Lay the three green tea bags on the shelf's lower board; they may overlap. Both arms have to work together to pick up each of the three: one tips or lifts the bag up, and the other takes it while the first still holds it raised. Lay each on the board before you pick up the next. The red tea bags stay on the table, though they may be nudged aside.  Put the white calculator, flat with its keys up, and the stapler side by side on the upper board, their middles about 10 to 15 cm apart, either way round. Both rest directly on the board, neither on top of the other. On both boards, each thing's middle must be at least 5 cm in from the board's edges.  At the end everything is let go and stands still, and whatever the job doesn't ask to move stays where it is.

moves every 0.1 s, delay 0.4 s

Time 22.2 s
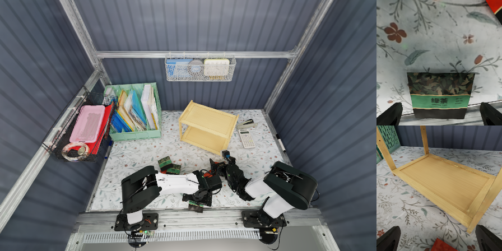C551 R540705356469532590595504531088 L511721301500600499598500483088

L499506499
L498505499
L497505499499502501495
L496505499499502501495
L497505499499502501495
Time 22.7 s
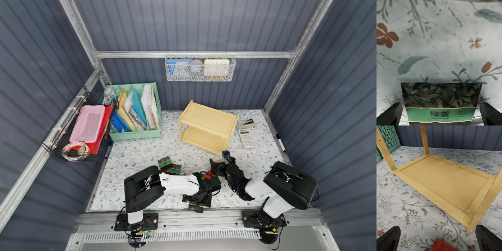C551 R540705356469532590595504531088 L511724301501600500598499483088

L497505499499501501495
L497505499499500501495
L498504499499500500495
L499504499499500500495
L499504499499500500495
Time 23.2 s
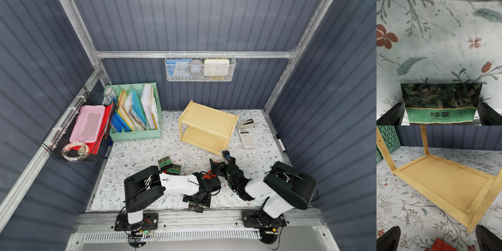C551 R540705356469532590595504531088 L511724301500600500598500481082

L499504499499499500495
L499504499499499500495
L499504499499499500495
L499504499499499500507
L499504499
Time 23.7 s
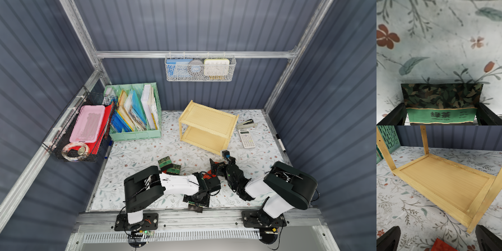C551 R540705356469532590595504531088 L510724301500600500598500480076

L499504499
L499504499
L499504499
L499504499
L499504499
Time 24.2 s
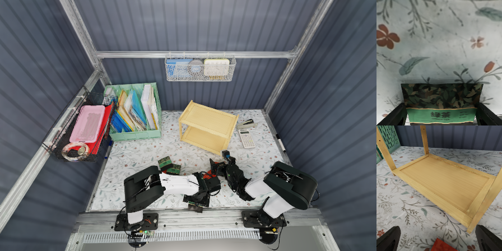C551 R540705356469532590595504531088 L510724301500600500598500480075

L499504499
L499504499
L499504499
L499504499
L499504499
L499504499
L494491499499499501500
L490479498498498503500
L474473506499494502500
L460467513499489500500
R493500493 L449468533501481498500
R486500487501500500500 L443474547500477499500
R468502473502497499500 L452481561500473501500
R457504464502495498500 L461484568499472501500
R447505458502493498500 L471482572500473501500
R446504458502493499500 L477481578501473500500
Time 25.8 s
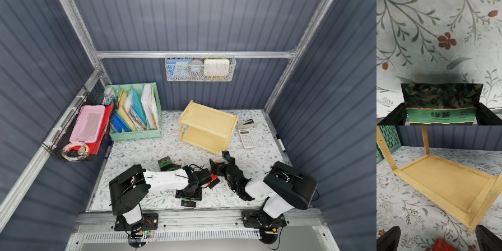C551 R539704354468531589595504533088 L498718307500600499600500495075

R441506467502494498500 L479483572501474501500
R438508476501494496500 L479484565500476501500
R438508493501496497500 L488486539500482501500
R441507503501497497500 L497488518501487501500
R460509514 L501490501500492501500
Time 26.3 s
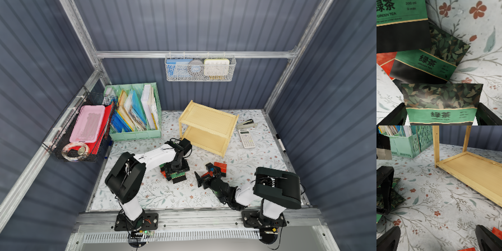C551 R515706337452530583587501550088 L483713337501600498593500536075

R476511518500501497500 L502491499500495501500
R493511513500501496500 L501491501501497501500
R500510508500501496500 L501491502
R502507502500500496500 L502491502
R502505501500500497500 L502491502
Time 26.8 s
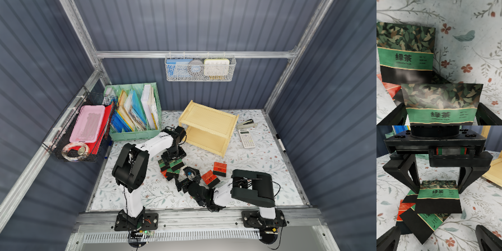C551 R489707334446527580583501556088 L479712350501600498585500553075

R502505501500500497500 L501492502
R502505501500500497500 L500494502
R502505501 L499496501
R502504501 L499497501
R501503501 L499498501
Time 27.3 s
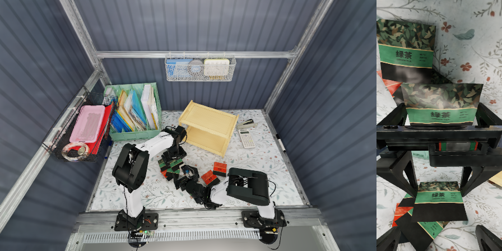C551 R487708336447528580583500555088 L479711350501600498584500554075

L500498501
L500498501
L500498500
L501498500
L501498500
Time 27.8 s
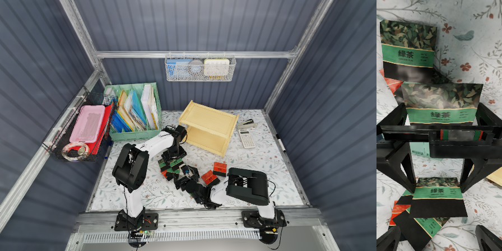C551 R488709336447529580583498555088 L479710350500600498584501555075

L500498500
hold
hold
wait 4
L502502500500499500505
L504503501
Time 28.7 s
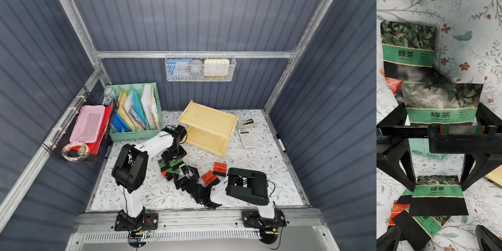C551 R488710337448529580583498555088 L479709350500600499584500555075

L505504499
L506504497
L508504493
L509504489
L509504485
L509503482
L508502485
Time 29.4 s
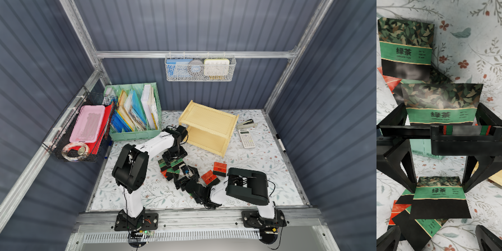C551 R488710337448529580583498555088 L480709350500600499584500554075

L507503487
L504504492
L501504496
R500499500500500500495 L500504498
R500499500500500500495 L500504499
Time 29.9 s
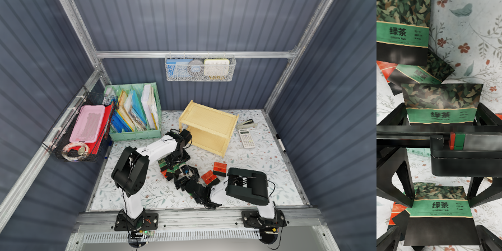C551 R488710337448529580583498555088 L484709344500600499584500554075

R500499500500500500490 L499504499
R500499499500499500490 L500503499
R499498499500499501490 L500503499
R499498498500499501490 L501502500
R499498498500499501495 L501502500
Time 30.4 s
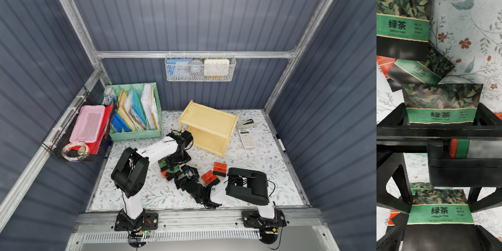C551 R488710337448529580583498555082 L485710343500600499584501554075

R499498499500500501490 L501502500
R499498499500500501495 L501502500
R500498500500500501495
R500497500500500501495
R500498500500500501505
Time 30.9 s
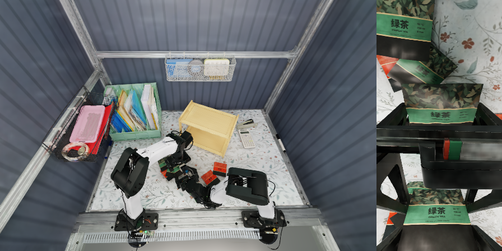C551 R488710337448530580583498555075 L485710342499600499584501555075

R500498500
R500497500
R500498500
R500498500
R500498500
R500498500
R500498500
R500498500
R500498500
R500498500
R500498500
R500498500 L501500501500501500514
R500498500 L501500501500501500513
L500500500499501500509
L498500498
L498500498
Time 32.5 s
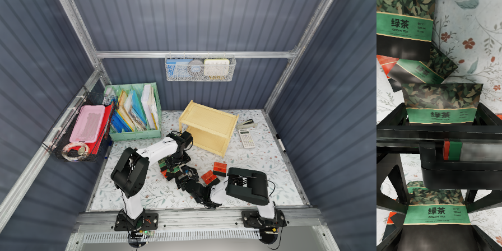C551 R488710337448530580583498555075 L485710342499600499583501555077

L498500498
R501502500 L493488501498504501500
R501503500 L486475503497506502500
R516508509498510497500 L471470515499509501500
R530514519496520495500 L455471526502510500500
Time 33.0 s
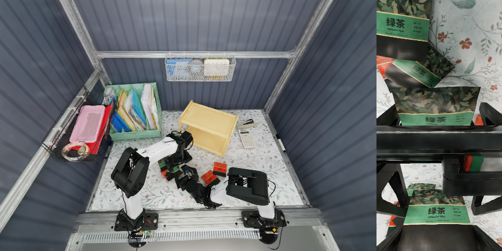C551 R487709337447529580583499555075 L485710343501600500583500556087

R550517535494533494500 L446495527503509500500
R564515548493544494500 L447514523503509500500
R568509557493549496500 L461520512502508501500
R567505557494549496500 L473519506501507501500
R559504560495541496500 L485512504501505501500
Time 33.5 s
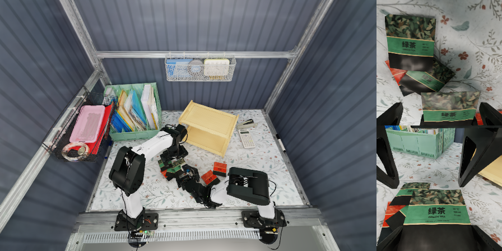C551 R491710339454531583587499549075 L477705349501600499586499552087

R553507562495534495500 L489510502500504501500
R544512565496522493500 L490507500
R535517566496513492500 L492506498
R528519564496506492500 L494504497
R520516565497501494500 L494503497
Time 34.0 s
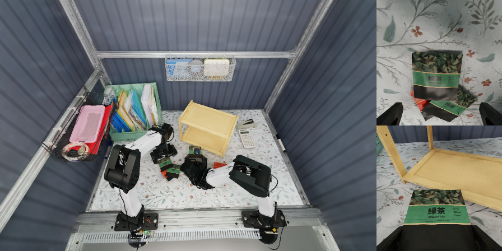C551 R509709364501538592600504497075 L465711353502600499588499547087

R513519551498500495500 L494503497
R510524537498500495500 L494503497
R503523519497499495514 L495502497
R498520507497498495514 L496501499
R497513503498499496509 L498500499
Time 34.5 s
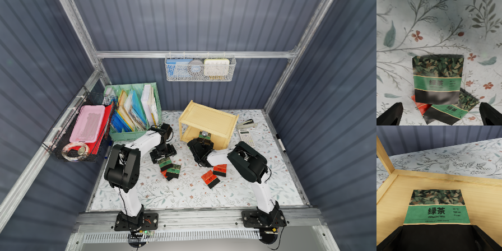C551 R523710392520539590597503478075 L464712353502600499589499546087

R498511503498499497500
R499512502498500497500
R499512502498500497500
R500511501498500497500
R501509500498500497500
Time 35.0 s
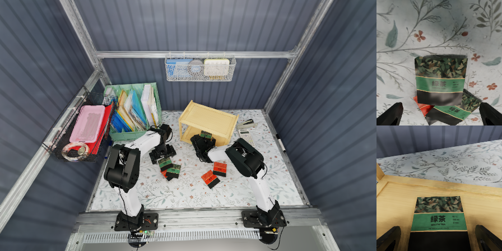C551 R525713399520539590597501478087 L463712353501600499589500546087

R501504500
hold
hold
R502502499
R502502499
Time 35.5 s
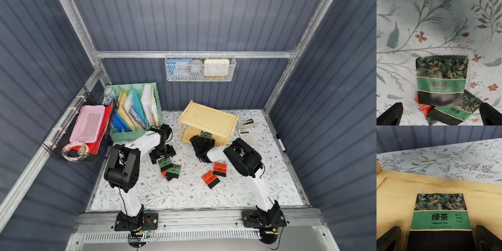C551 R525716399520540589598499478087 L463712353501600499589500546087

R502501499
R501501499
hold
hold
hold
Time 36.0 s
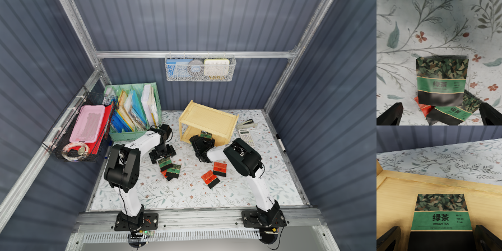C551 R524716399520540589598498478087 L462712353500600499589500546087

R501497487500502500500 L500510506501502501500
R500494475500504500500 L500521511502504502500
R495491452500504500500 L500528511502504501500
R490487434501503501500 L501530509
R479485423502497502500 L501524507502501500500
R472484423503494504500 L501520508
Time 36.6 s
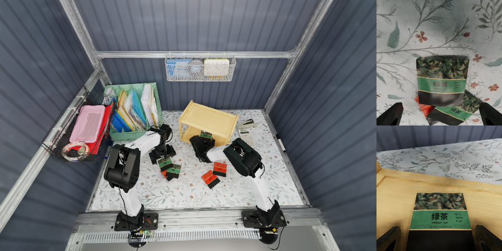C551 R525716398522541589597497478087 L462713353500600498589501546087

R461481430506482506500 L501516507502500500500
R453476436508473507500 L501514505
R448474441510464507500 L501509505
R439471446511458508500 L501506505
R439472449510457508500 L501504505
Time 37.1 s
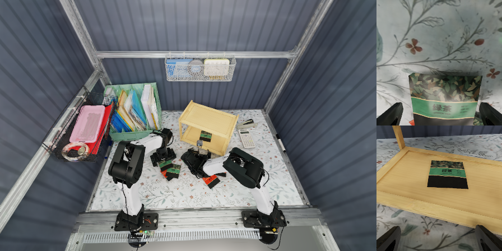C551 R515715372515541590599495486087 L462723353498600497590503544087

R442474450509457508500 L501504504
R455477461506467508500 L500504504501501500495
R468481470504475507500 L500504504501501500495
R480483483503485506500 L500504503500500500495
R489486490502491505500 L500504502500500500495
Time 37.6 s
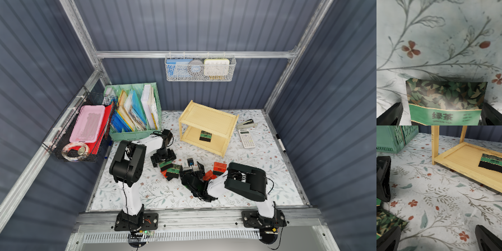C551 R498714347472535589595495531087 L462724353498600497590503544087

R493488494501494505500 L499503501500500500495
R496489495501496504500 L498503501500500501495
R497490495501497504500 L498503500499499501495
R498490495500497504500 L497503500499499501495
R498491496500497504500 L497503500499499502495
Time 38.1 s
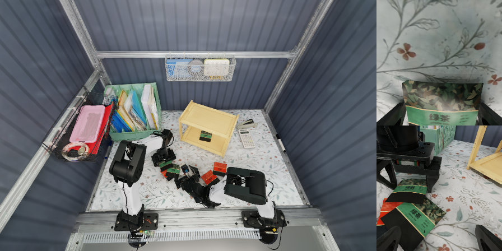C551 R489712338452531582585495552087 L462725354500600498590501543079

R497491498500498504500 L497503500499499502495
R497491499501499503500 L497503500499499502507
R498495500 L497503500
L497503500
L497503500
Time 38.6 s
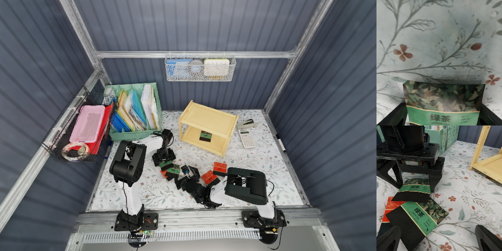C551 R489711337449531580584497555087 L463725354500600498591501542075

L497503500
L497503500
L496492496498498502500
L496482492496496503500
L509469493497492502500
L524456495498488501500
L541454497501487499500
L552457493502487497500
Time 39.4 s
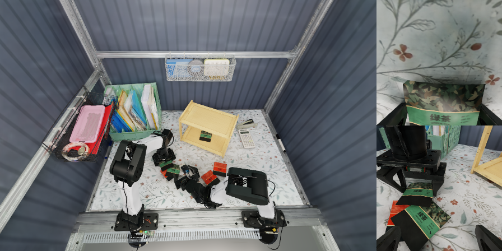C551 R488709337448529580583498555087 L463725354500600498590501543075

L542469484501491497500
L530478478499495498500
L515484481499497498500
L508484487499498498500
L504484491500498497500
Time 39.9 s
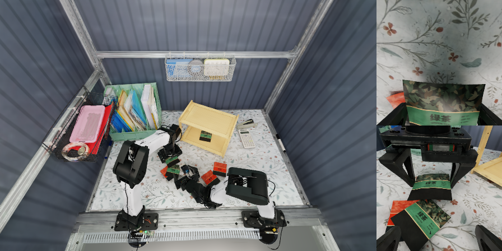C551 R488709337448529580583498555087 L474714356498600500586501552075

L503484492500499497500
L503484492
L504484492
L503485493
L503489494
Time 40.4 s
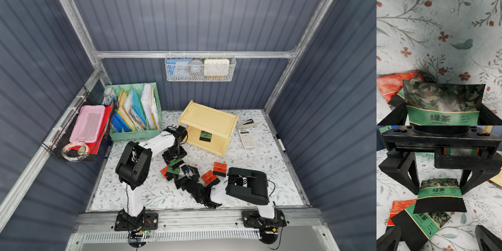C551 R488709337448529580583498555087 L479714353498600499584502554075

L503495495
L503499497
L502501499
hold
hold
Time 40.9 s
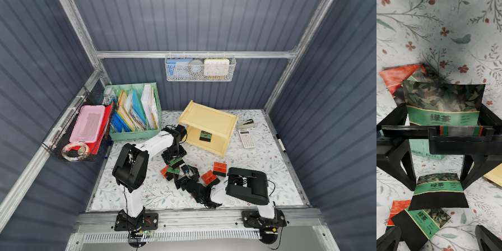C551 R488709337448529580583498555087 L479710351500600500584500555075

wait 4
L503504500500499501505
L506508498
L508508494
L509507490
L509506487
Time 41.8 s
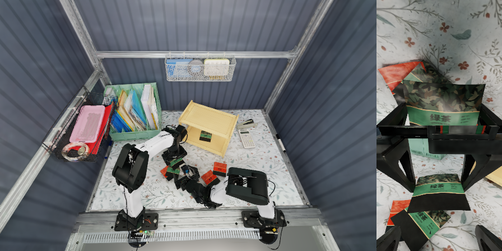C551 R488710337448529580583498555087 L480709350500600499584500555075

L510503485
L509500487
L508497490
L505496496
L502497500
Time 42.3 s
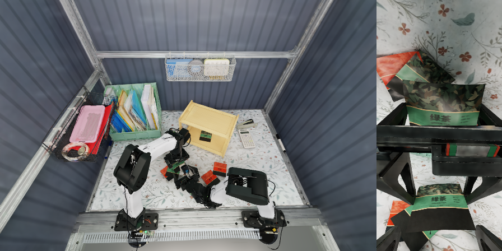C551 R488709337448529580583498555087 L483712346499600497584502554075

R500500500500500500495 L500498502
R500500500500500500495 L500499502
R500500500500500500490 L500499502
R500500500500500500490 L500499502
R500500500500500500490 L500498502
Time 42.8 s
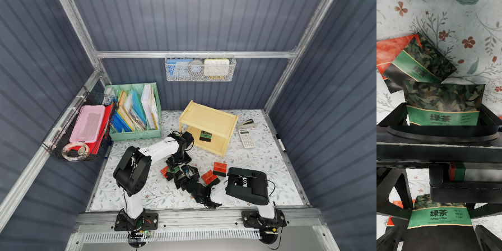C551 R488709337448529580583498555087 L486712342499600497584502555075

R499499499499499501490 L500498503
R499500499499499501495 L500498503
R499500499499499501490 L501498503
R499500499499499501495 L500498502
R499500499499499501495 L500498502
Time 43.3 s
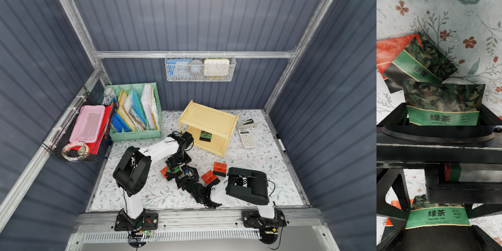C551 R488710337448529581584497555076 L485712342499600497583502555075

R500500499499500501495 L500498502
R500500499499500500505
hold
hold
hold
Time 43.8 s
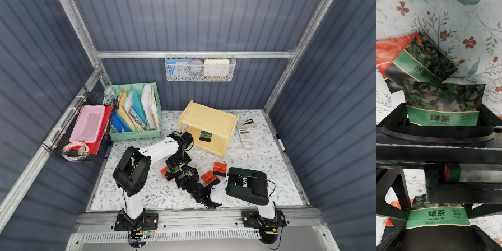C551 R488709337448529581584497555075 L485712342499600498583502555075

hold
hold
L501500501500501500514
L501500501500501500513
L500500501500501500509
hold
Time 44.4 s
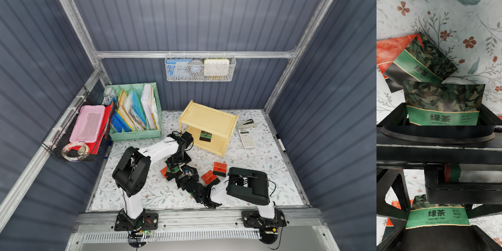C551 R488709337448529580584497555075 L485711342499600498583502555075

hold
R500498501
L493489501499507501500
L486478504498514501500
R511498507501502501500 L464480505499529500500
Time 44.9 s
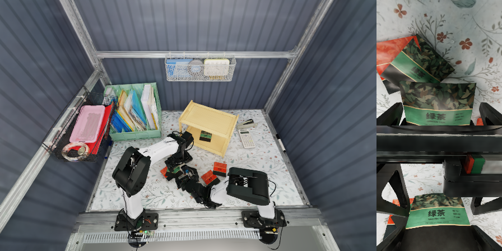C551 R488710337448531580584499555075 L486711343500600499583501555087

R522498513501504501500 L443487504500541500500
R546503527499512499500 L424501491499548502500
R564508539498519497500 L418511481497552503500
R564511551496531496500 L438514480496542503500
R557515556495540495500 L458511485497531501500
R534513561495541495500 L478509490498520500500
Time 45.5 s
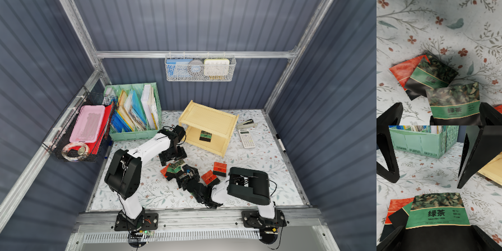C551 R491710338449531581585499553075 L475704346502600503594497534087

R519513565495539496500 L487509491498513499500
R514520568494528494500 L492508494498507499500
R516524567494519493500 L496507495499504499500
R520525565495510493500 L499507496
R517522563496505494500 L499506495
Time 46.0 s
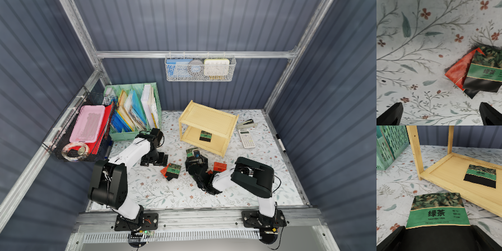C551 R505708361483532593598501517075 L454706340500600500600500497087

R513523549496502495500 L499506496
R508524537497501495500 L499506495
R504524519497499495514 L499505496
R502522508497499495514 L500503498
R501518502497499496509
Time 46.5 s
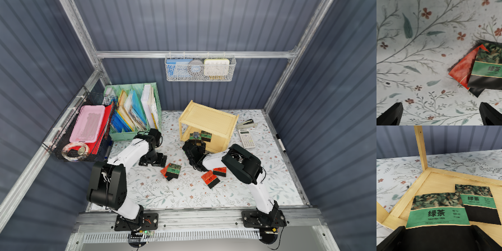C551 R509709390505534594600502494075 L452706340500600500600500493087

R501515502498499497500
R501515502498499497500
R501515502498499497500
R501513501
R501508500
